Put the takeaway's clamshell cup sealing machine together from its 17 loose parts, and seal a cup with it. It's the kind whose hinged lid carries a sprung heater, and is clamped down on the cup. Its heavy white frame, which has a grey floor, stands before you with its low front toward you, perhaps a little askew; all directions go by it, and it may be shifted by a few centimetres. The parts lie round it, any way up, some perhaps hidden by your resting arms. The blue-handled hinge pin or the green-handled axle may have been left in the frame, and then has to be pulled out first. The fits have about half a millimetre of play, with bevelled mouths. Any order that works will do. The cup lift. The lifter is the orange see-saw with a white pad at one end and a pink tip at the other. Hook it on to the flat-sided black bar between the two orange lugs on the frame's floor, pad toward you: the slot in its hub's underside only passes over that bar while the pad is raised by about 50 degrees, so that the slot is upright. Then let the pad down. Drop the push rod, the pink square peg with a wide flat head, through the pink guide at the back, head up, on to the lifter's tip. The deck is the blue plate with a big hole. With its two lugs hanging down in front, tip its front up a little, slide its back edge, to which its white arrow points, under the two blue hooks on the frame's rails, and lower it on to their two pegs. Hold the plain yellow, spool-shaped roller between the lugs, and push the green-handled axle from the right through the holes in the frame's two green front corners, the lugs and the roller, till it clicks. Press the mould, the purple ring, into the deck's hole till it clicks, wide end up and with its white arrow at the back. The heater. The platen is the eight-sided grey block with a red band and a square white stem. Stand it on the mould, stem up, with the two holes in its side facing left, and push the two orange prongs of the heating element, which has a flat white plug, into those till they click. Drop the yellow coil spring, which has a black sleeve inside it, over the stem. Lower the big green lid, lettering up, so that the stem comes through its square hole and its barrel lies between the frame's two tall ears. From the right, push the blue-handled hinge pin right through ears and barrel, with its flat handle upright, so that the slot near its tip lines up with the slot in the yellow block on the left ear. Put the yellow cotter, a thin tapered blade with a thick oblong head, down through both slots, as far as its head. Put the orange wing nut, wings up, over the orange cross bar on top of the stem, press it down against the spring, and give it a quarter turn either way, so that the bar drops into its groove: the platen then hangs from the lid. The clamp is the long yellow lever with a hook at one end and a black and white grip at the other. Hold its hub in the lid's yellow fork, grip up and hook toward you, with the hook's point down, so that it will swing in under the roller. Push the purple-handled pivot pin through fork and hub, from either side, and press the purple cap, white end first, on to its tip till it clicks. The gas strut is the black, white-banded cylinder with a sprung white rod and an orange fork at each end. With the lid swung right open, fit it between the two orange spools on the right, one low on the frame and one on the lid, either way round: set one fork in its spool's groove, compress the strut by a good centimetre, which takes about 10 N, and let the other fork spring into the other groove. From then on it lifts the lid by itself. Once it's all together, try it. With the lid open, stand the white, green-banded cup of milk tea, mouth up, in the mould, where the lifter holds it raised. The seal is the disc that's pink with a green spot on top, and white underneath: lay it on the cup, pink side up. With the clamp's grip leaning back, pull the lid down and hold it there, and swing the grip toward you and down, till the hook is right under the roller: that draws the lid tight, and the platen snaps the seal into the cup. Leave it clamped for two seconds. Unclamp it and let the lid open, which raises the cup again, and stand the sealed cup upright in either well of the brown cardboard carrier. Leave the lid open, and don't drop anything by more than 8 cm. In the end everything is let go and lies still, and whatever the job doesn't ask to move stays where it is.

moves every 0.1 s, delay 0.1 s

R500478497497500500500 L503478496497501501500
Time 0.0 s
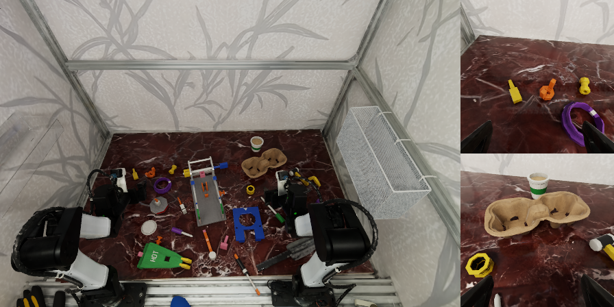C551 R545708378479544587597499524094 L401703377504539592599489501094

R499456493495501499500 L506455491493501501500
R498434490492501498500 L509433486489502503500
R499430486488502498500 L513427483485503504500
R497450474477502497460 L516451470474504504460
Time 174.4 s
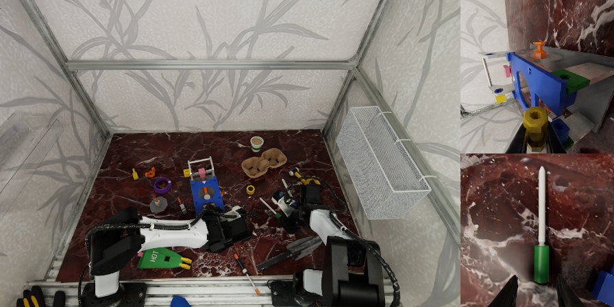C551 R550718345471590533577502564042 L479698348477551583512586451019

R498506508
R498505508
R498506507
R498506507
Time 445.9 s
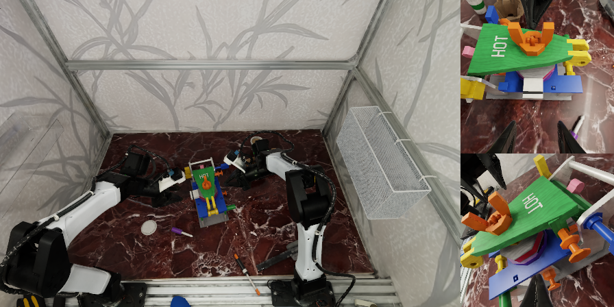C551 R493695370413546486509544589000 L454687354568570523531501405043

R507498501
R504498500
R502499499
R500500498498500502500
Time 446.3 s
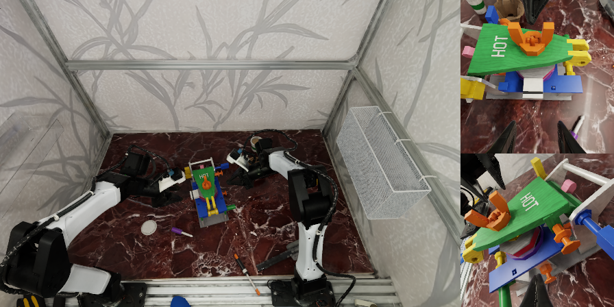C551 R496694371412547488510543590000 L454687354568570523531501405043

R500500498497500502500
R500500499497500502500
R513495497501507500500 L494500496500506505500
R527489496506514498500 L488499491500512511500
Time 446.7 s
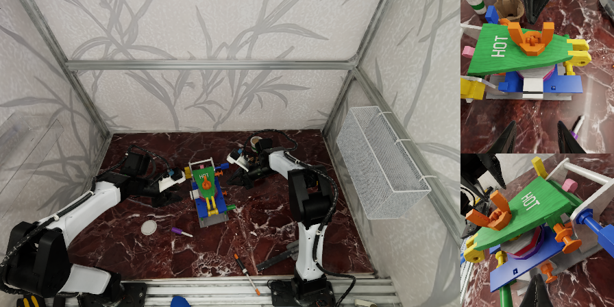C551 R496694371412547487510544589000 L454687354568570523531501405043

R538484491509518496500 L485504487500515514500
R541478495513519494500 L483511486499516516500
R536482498513518494500 L482522483497514516500
R536490496510517493500 L483527483496513516500
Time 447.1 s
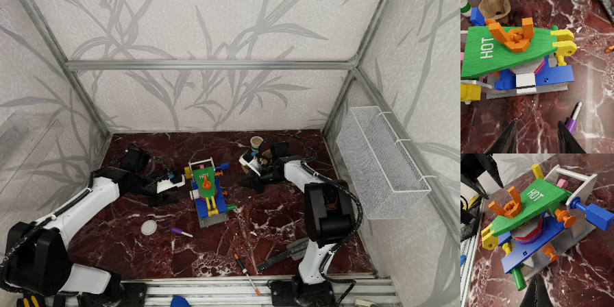C551 R507688367412548505525537590000 L452686351564576516517506402043

R538495493508517492500 L484525484498513515500
R541493492508517492500 L484526483498513515500
R531495495507513493500 L487522485497511513500
R531495494507513493500 L487526483496511514500
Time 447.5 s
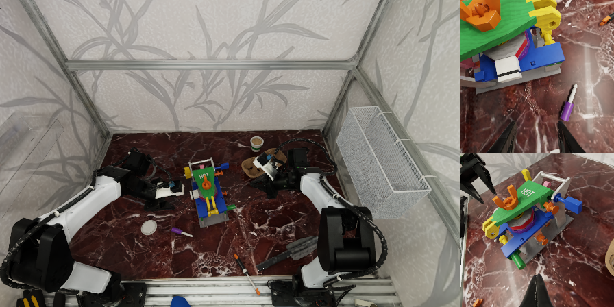C551 R519683363416550523540528587000 L448691348556582510505509401043

R533497492506514493500 L487530480495512514500
R539496487506516493500 L486533477495513516500
R531497492505513494500 L487528481495510513500
R527499492504512494500 L488527482495510513500
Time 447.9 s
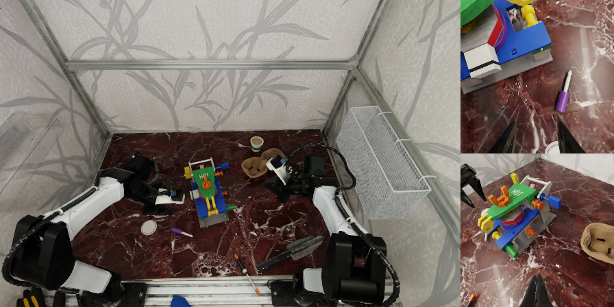C551 R529678360422550538553519583000 L446696344549587505493509401043

R525503492503511494500 L489526483495510513500
R526504490502512494500 L489527482495510513500
R525502492503511494500 L489525483495509513500
R518504494502508495500 L489520485495507511500
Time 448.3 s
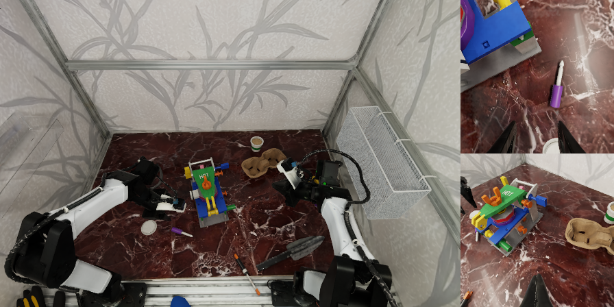C551 R537675357429550549562512578000 L445701341542591501483509402043

R515507496501509495500 L491520487495507511500
R512509497501509495500 L492520488495507511500
R512507498502510495500 L492521487495507511500
R513505501503510495500 L492520488495506511500
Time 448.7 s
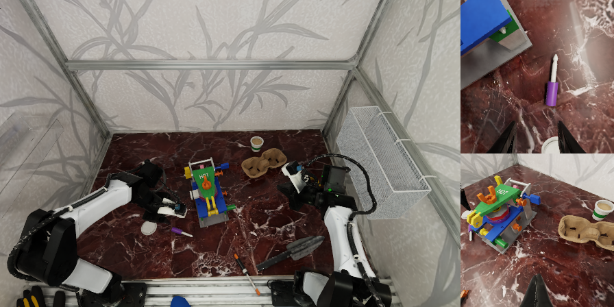C551 R540674355433550555567508574000 L445704339536593498476508403043

R514504503503511495500 L492519489495506510500
R514504504504511495500 L492519490496506510500
R513504505503510496500 L492518491496505509500
R512504506502508497500 L492515491496504508500
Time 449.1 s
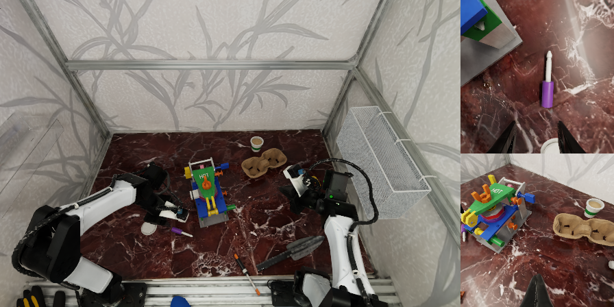C551 R542673353438550560571504570000 L445707338531595496471506405043

R510504508501506497500 L492512493496503507500
R508505507501505497500 L492510493495502506500
R507505507501505498500 L493509492495501505500
R507505507501505498500 L493509492495501505500
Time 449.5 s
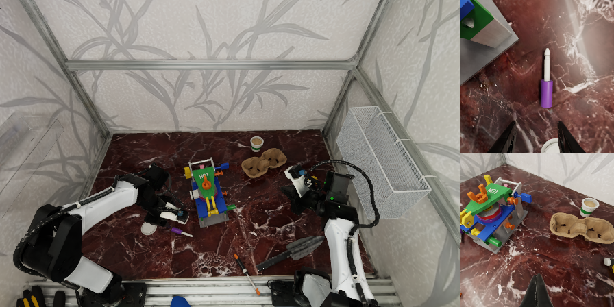C551 R543673353440550562573504568000 L444708338529596496469506405043

R507505507501504498500 L493509492495501505500
R506504506501503498500 L494508492495501505500
R504502504501502498500 L495505493496501504500
R502502503 L497502495498500502500
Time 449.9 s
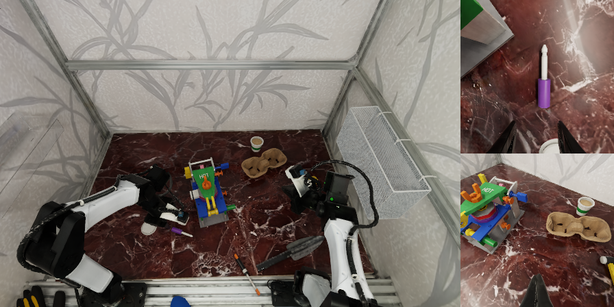C551 R544674354442550564575502566000 L444710338527596494468503405043

R501502501 L498500498
hold
hold
hold
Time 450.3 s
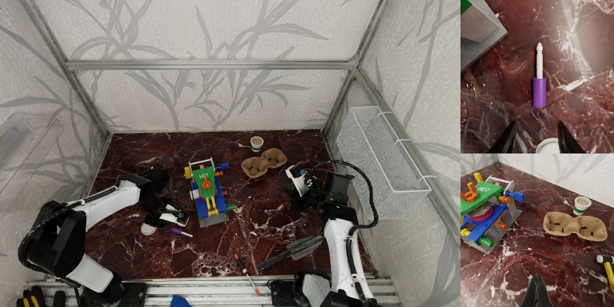C551 R545674355444551565576501565000 L443711336525597492468501405043

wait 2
L503508498
L505515497
L507519497
L507514502
L507513505
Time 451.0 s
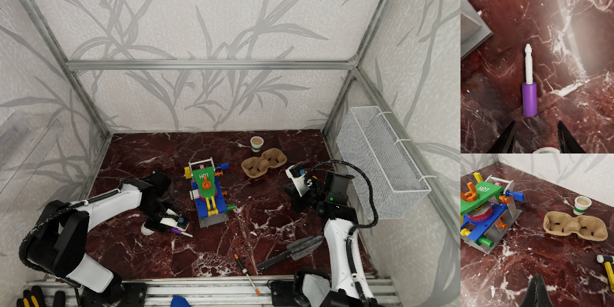C551 R545674355444551565576501565000 L443714333524597490467498406043

L507511506
L507512504
L506511503
L506510504
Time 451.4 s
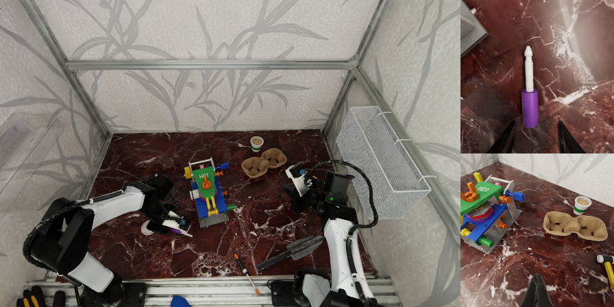C551 R545674355444551565576501565000 L444718333524597491467499406043

L505510504
L505510504
L504508504
L504505504
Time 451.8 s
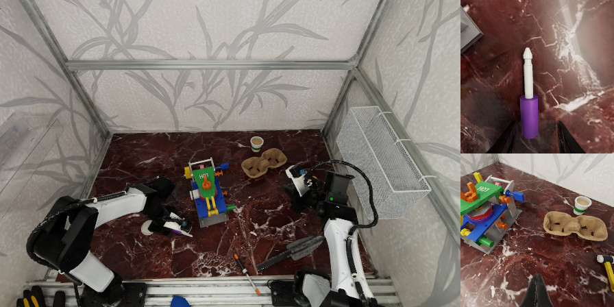C551 R545674355444551565576501565000 L445721333524597491467499406043

L504503504
L503503503
L502503503
L502502503
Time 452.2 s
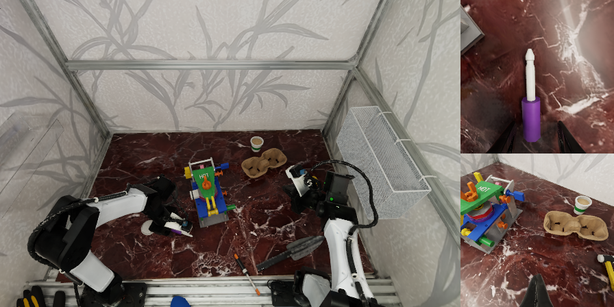C551 R545675355443551565576501565000 L445721334525597492467500406043

L502502502
L502501502
hold
hold
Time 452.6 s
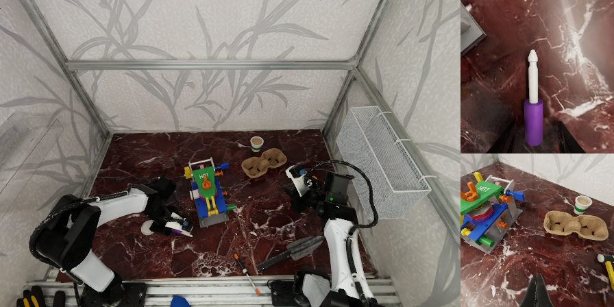C551 R544675355443551565576501565000 L446722334525597492468500405043

hold
hold
L500499500500500501460
L500499500500500501460
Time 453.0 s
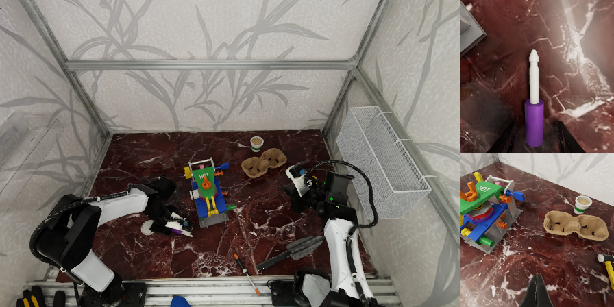C551 R544675355443551565576501565000 L446722334525597492468500405033

L500499500500500501479
L500499501500500500485
L500499501500500500485
L500499501500500500485
hold
hold
L500499502
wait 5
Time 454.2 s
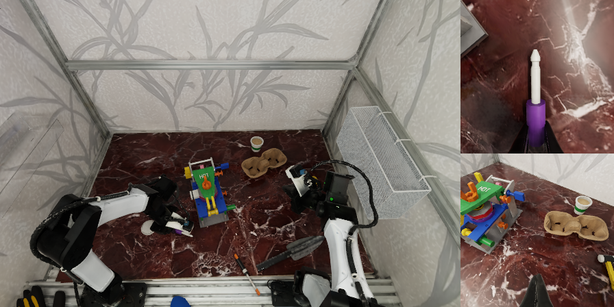C551 R544675355443551565576502565000 L446722334524597492468501405016

L500490499
L500481499
L501470500504498500490
L500462500508495499490
L500458500514491499490
